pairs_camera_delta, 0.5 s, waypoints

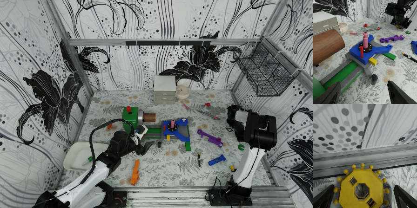R 570 194 965, 71 54 46, -15 75 -65, 95. L -47 177 792, 72 -22 66, 64 58 -50, 72. Camera 884, 0 -64 -77

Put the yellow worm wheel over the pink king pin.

R: position x=+2 y=+0 z=+4 rotation rx=+1.4 ry=+0.0 rz=+0.5 grip=+1 | L: rotation rx=+0.0 ry=+0.0 rz=+0.0 grip=-1
